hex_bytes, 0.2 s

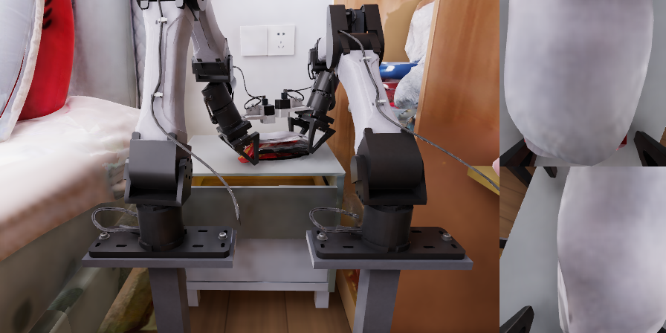R 134 253 839, -38 89 -25, -36 11 93, 92. L -11 264 801, 41 91 11, 35 -4 -93, 92. Camera 285, -1 35 94, 100 2 0

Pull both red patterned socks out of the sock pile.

7EE80583380D80C7F40007E48008397F880E800000
